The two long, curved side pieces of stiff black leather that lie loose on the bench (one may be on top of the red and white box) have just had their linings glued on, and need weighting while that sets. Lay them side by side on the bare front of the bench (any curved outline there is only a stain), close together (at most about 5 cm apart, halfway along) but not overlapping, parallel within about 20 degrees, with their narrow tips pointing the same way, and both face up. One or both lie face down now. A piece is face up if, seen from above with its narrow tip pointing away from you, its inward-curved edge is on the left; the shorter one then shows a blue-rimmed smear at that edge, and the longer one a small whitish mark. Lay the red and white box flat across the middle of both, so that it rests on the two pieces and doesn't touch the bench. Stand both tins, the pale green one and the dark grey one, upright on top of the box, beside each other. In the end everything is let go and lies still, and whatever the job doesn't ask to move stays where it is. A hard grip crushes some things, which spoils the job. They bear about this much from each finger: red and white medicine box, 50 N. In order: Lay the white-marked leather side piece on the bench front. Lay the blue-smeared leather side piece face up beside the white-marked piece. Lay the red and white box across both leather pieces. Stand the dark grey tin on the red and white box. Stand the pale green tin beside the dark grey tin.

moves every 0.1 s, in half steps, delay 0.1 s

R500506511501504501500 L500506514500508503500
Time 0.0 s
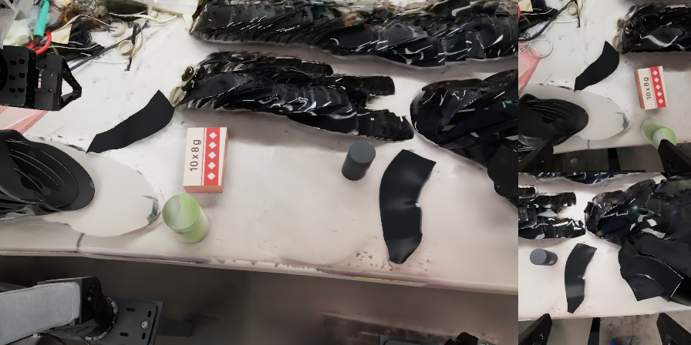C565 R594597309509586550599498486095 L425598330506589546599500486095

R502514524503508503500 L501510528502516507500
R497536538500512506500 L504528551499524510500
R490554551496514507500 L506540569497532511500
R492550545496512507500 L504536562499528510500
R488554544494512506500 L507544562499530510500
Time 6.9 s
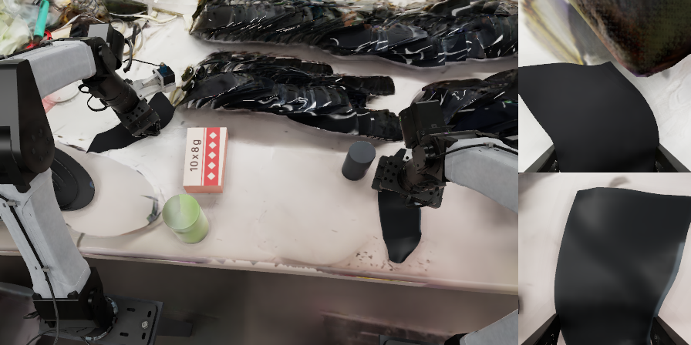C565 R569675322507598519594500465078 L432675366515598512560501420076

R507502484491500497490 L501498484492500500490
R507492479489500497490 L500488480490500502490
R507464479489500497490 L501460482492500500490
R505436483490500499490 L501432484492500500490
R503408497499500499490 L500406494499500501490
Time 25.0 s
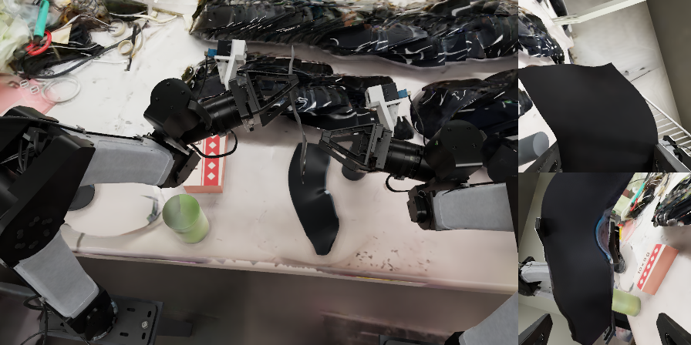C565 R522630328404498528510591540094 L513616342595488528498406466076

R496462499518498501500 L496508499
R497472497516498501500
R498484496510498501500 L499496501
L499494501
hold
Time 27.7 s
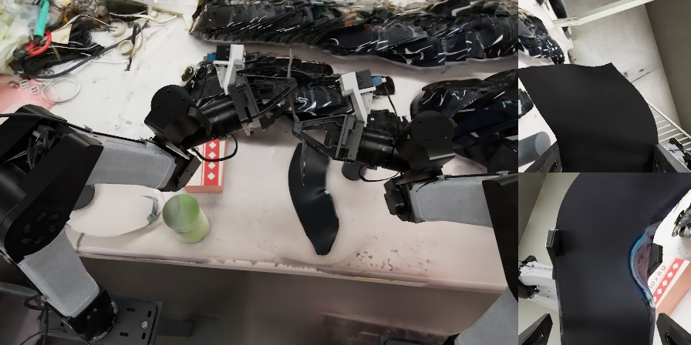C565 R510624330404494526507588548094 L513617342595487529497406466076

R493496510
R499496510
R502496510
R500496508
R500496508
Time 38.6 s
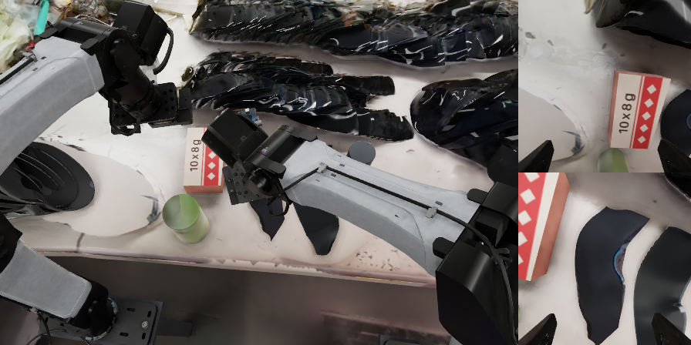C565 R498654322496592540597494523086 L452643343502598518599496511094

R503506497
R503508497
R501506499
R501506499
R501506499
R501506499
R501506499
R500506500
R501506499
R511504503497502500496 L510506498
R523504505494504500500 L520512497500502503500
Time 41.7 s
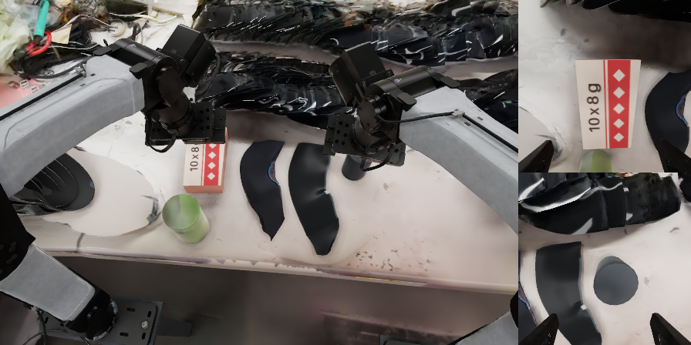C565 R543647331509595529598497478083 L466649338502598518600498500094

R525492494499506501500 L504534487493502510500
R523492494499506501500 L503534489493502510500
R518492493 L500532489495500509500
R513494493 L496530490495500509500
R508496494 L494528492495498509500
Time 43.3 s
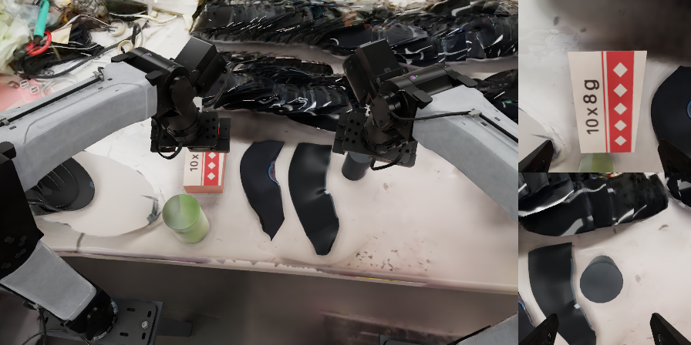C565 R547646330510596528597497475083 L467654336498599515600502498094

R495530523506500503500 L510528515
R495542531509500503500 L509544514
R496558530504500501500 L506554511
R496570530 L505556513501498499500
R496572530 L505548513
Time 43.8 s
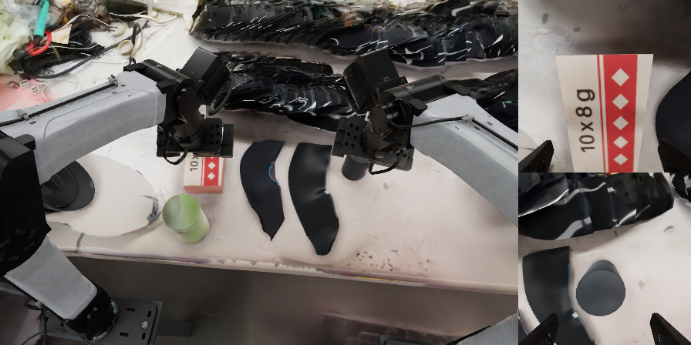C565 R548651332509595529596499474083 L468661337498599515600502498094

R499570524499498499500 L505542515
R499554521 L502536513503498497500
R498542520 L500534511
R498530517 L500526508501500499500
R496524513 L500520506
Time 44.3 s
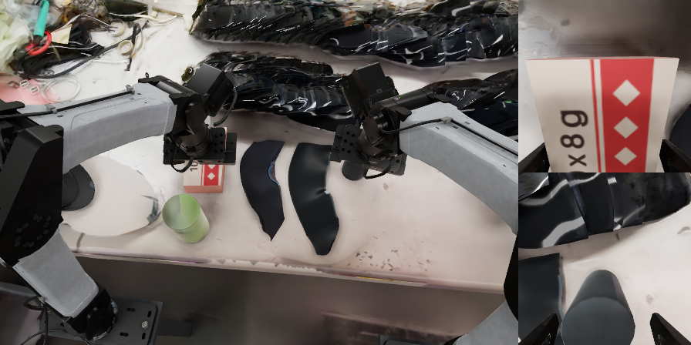C565 R548660334509595529596499473083 L468670337498599515600502499094

R497520511 L500510506
R497520509 L499504504
R497522506496498499494 L499502504
R497522506496498499494 L497502503
R497518506496498499488 L497504503499500501494
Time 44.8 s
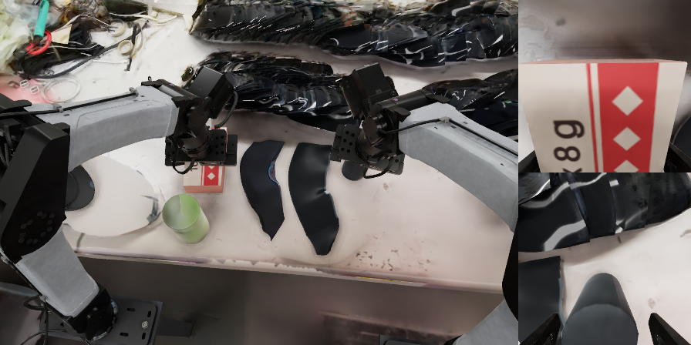C565 R548661334509595529596499473079 L468671338498599515600502499094

R497506509500498500488 L497504503497500500494
R499498504500498500488 L497502503497500500488
R500494503500500500488 L500498503500500500488
R501486496497500497488 L500496503501500499488
R503478491494500497488 L503496503501500499488
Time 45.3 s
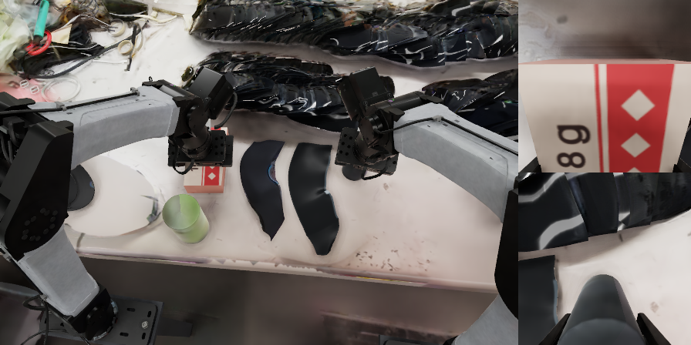C565 R548664334510596527597497474056 L468672338497599514600503499079

R503454491494500497488 L501496499499500499488
R503434491496500499488 L498496496497500500488
R501416499500500500494 L497488492496500502494
R500406500503500500494 L493478487494500503494
R501414499506500500494 L496452490496500502494
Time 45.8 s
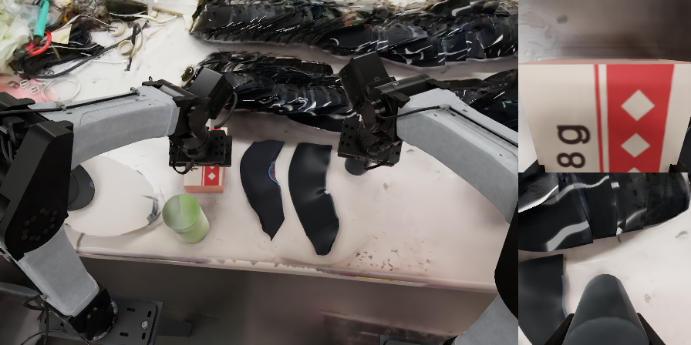C565 R548656335510596525597497475052 L468672338497599514600503499076

R501426496506500500504 L497436494497500500504
R503444491 L500436497
R503458491 L501434501
R503466491 L503438500504500496500
R503468494 L503442500
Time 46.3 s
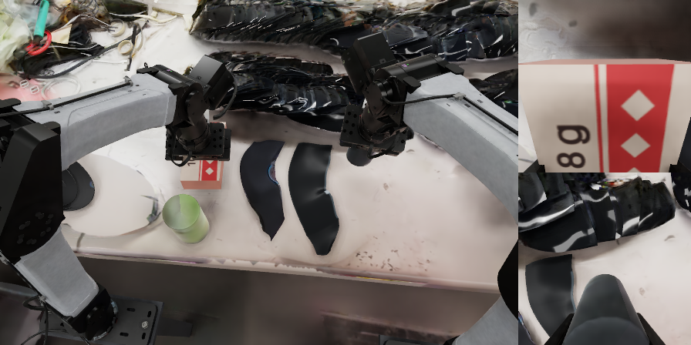C565 R548650336510596525597497475052 L467665338496599512600504499076

R501468496507502501500 L503446500504500496500
R501470499507502501500 L503448503504500496500
R501476501506502500500 L501456501504500496500
R501490501 L501458501507500496500
L503458503507500496500
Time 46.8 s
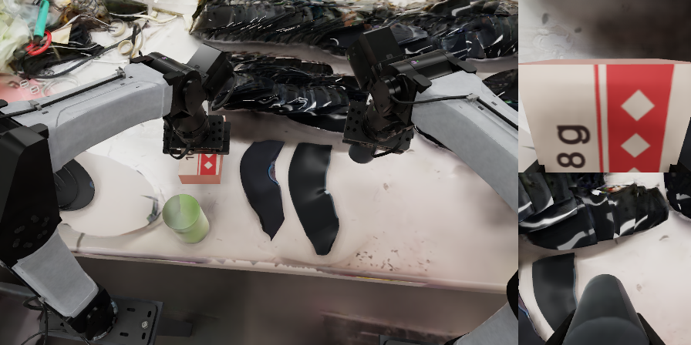C565 R548645335509596528597498475052 L468660338496599512600504499076

R503506500 L504454504508500494500
R503506500 L506454506508500494500
R500506500 L506460506508500494500
R500506500 L504466504507500496500
R500506500 L504470501504500496500
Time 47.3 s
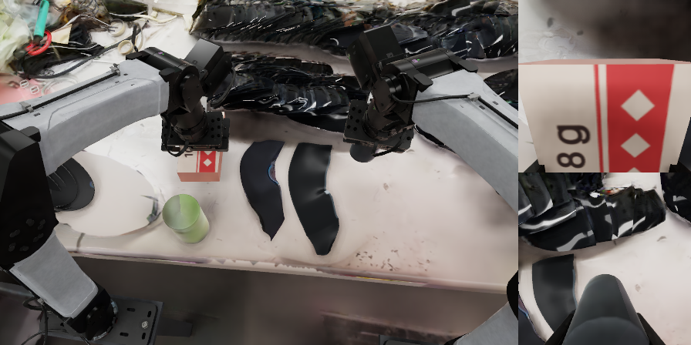C565 R548645336510595528596498474052 L468658338496599512600504499076

R500506500 L503472503504500496500
R500506500 L503472503507500496500
R500506500 L504474501507500496500
R500506500 L503478500504500496500
R500506500 L503484500
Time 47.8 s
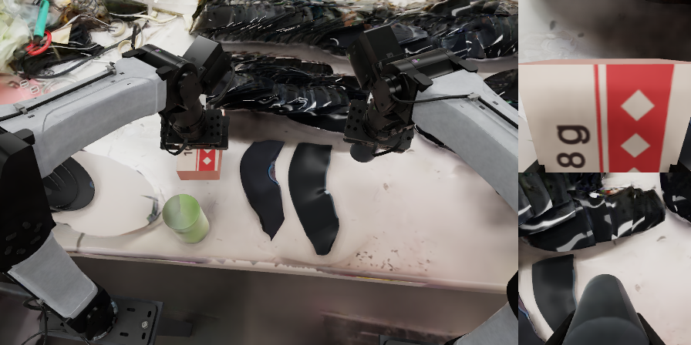C565 R548645336510595528596498474052 L468655338497599514600503499076

R500506500 L503494500
R500506500
R500506500
R500506500
R500504500
hold
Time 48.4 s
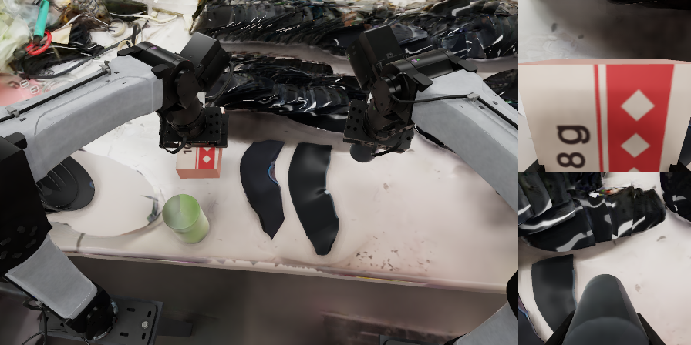C565 R548645336510595528596497474052 L468654338498599514600502499076

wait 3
R508498500499498501500 L506502500500508500500
R517496500 L511502500500516500500
R524492498 L524504495501528501500
R530488498 L534506494500536503500
R531484497 L549508489500546503500
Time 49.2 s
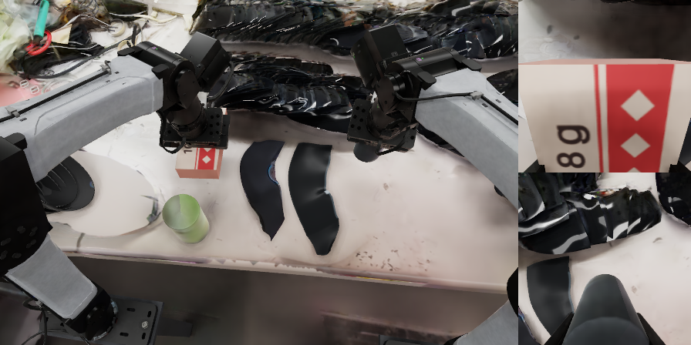C565 R551645336511596527596497473052 L469654338499599514600502493076

R530482492500494503500 L558510489499554501500
R525478491500494503500 L561518486497556503500
R522476488502494504500 L560526483496558504500
R520472488502494504500 L559528479496558504500
R520470488504494504500 L560526478497558503500
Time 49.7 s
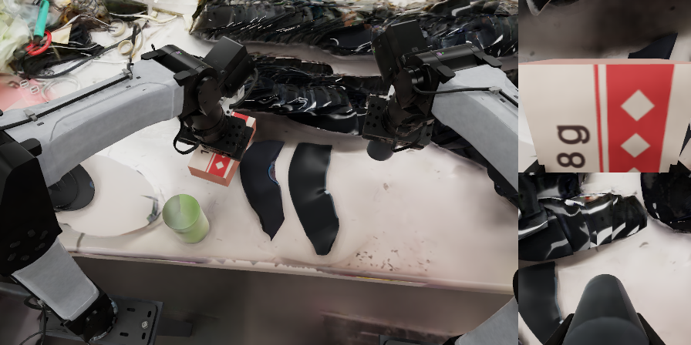C565 R557645337512596526596496473052 L480653334503599514592503462076

R520470488504494504500 L562524479500558503500
R520470488504496504500 L562524479500560503500
R518470490504496504500 L562524479500560503500
R517472488 L562524476499560501500
R510474487 L562524473499558501500
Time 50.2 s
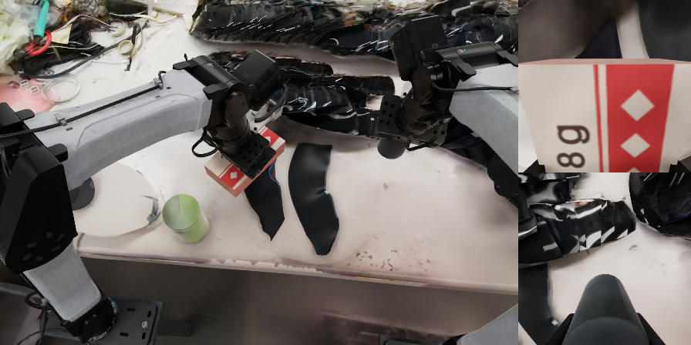C565 R562644337512596527596496473052 L490655329506599513573505432076

R504478487 L562526470500558500500
R498480487 L560526469500558500500
R497480489 L560526469500558500500
R497480489 L563528472501556499500
R496480490 L563528472503552497500
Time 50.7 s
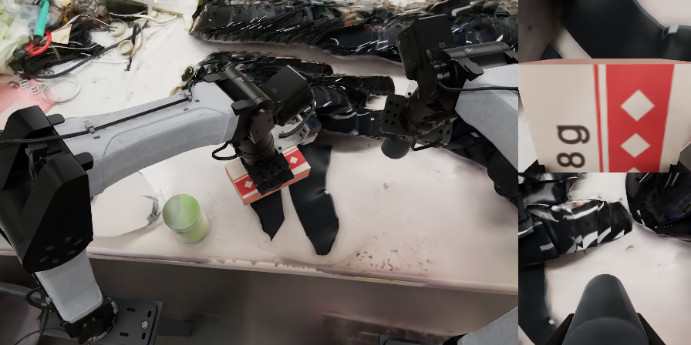C565 R563643336511596527596496473052 L501657323509599511545505411076

R497482492 L555540475503544497500
R498488496 L548548479503536497500
L532558487499524499500
L520568488497516500500
L505570489494510503500
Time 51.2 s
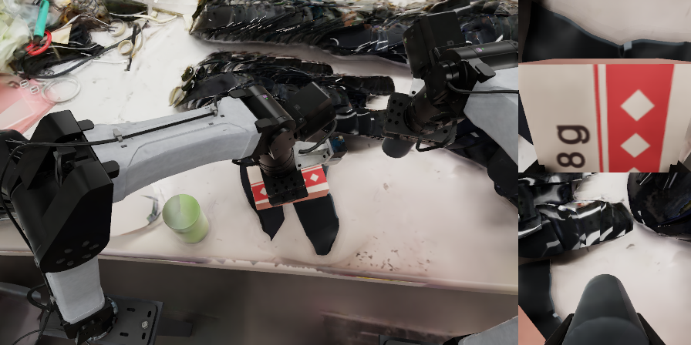C565 R563640335509595528597498475052 L509660319514598511524507403076

L498568487494508506500
L500556489496506504500
L500546489496504502500
L500538489
L500534489
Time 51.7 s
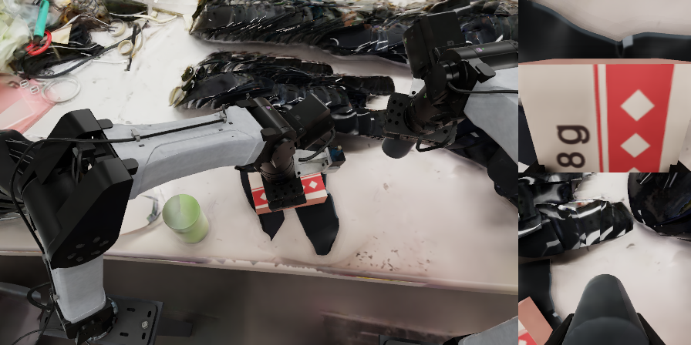C565 R563640335509595528597498475052 L509666318513599510521507403076

L501530490
L500530489494504503500
L500528489496504504517
L500520492497502503517
L494512492497500503511
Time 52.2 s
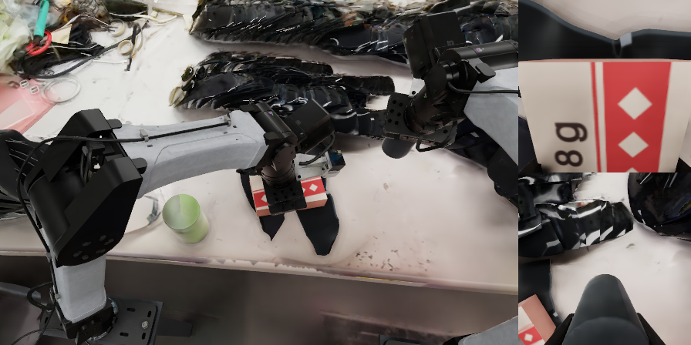C565 R563640335509595528597498475052 L509669318513599509520506402086

L490506493496500504500
L486494492494500506500
L480482489495500509500
L481454490495500509500
L486430492496498507500
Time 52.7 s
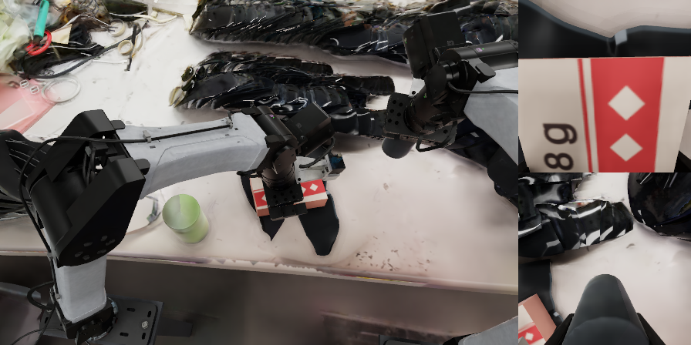C565 R563640335509595528597498475052 L509670317512599507519505402092

L490428496
L496426499
L496428499501498499500
L499426501
L499432501
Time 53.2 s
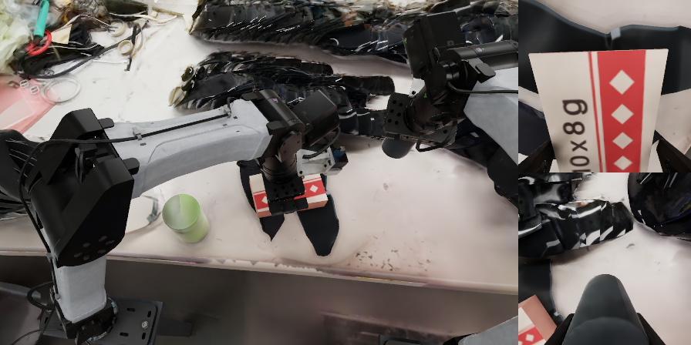C565 R563640335509595528597498475052 L508663316508600505519503402092

L499436501
L499442501503498494500
L499446501503498494500
L499446501504498493500
L502442504506498494500
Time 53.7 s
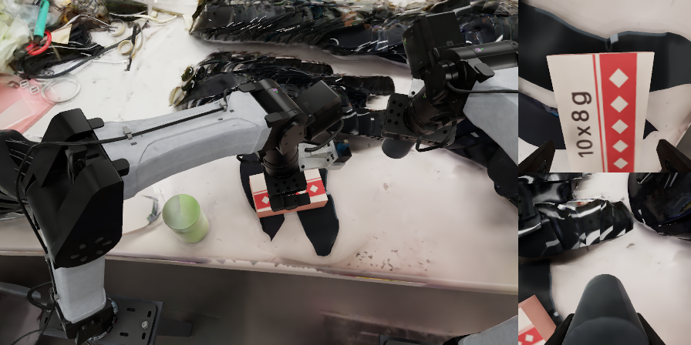C565 R563640335509596528597498475052 L509658316509600505519503402092

L503440506507498493500
L502444507507498493500
L499452504506498494500
L497458503504498496500
L497460503504498496500
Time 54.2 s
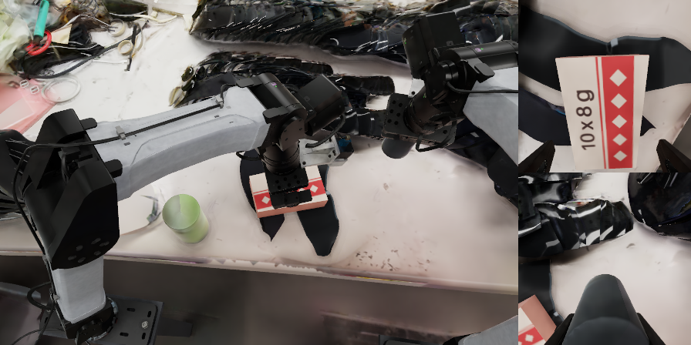C565 R563640335509596528597498475052 L509655317510599505519504402092

L497460503504498496500
L497462503504498496500
L499464504504498496500
L499476504
L497492503
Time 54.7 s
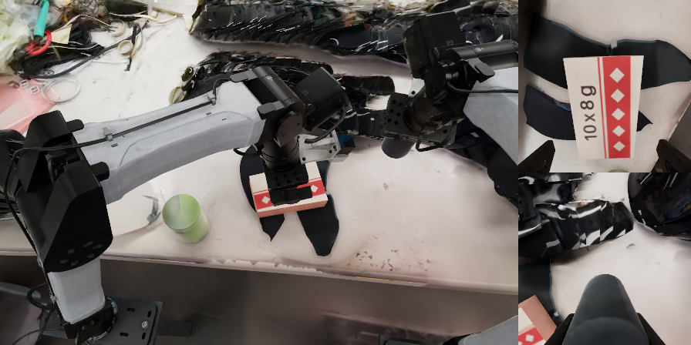C565 R563640335509596528597498475052 L510651317512599507519505402092

L497504500
L497506500
L499506501
L499506501
L499506501
L499506501
L499506501
L500506500
L500506500
L500506500
R501500499500502500490 L490500504
R501502499499504501490 L479496508
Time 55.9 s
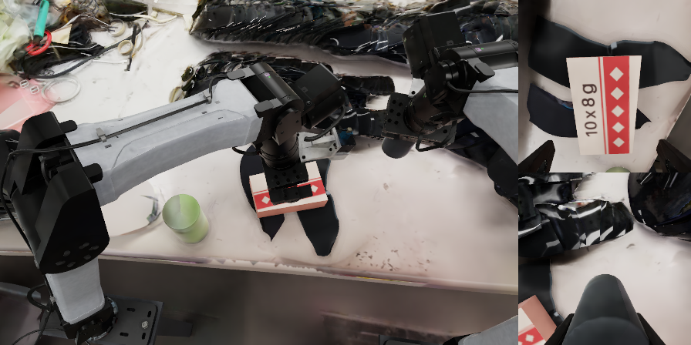C565 R563640335509596528597498475052 L509650317512599507519505402092

R490502496497506500490 L456484516499498499500
R477502495497508500490 L433472527498496496500
R479502493497508500490 L444466521
R462504488496506502490 L442456517501500493500
R447504486493504502490 L441460513498500493500
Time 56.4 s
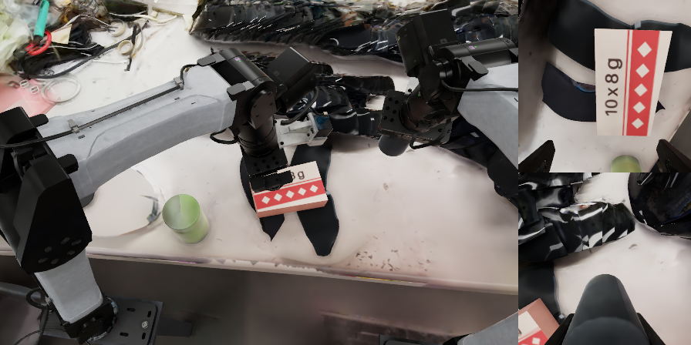C565 R561640336510595529596499471052 L500647323512599509526505403092

R436504486493504502490 L428462509497500494500
R422506480493504502490 L418462510497496494500
R417506476494504500490 L419462506498498493500
R415506473493504499490 L422462500498498493500
R439504477493506499490 L445472494497502494500
